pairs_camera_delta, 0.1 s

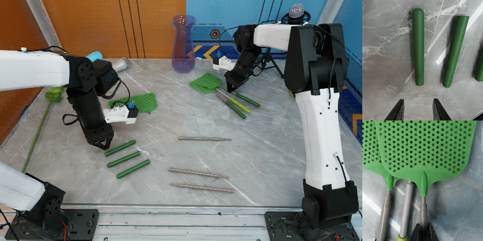R 194 -122 819, -18 55 82, 69 -52 50, 9. L -221 62 597, 0 69 72, 53 61 -59, 31. Camera 541, 0 -68 -73

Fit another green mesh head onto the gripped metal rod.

R: position x=+0 y=+0 z=+0 rotation rx=+0.0 ry=-0.3 rz=-0.3 grip=+13 | L: position x=-1 y=-1 z=+1 rotation rx=+0.3 ry=-0.2 rz=+0.2 grip=+1
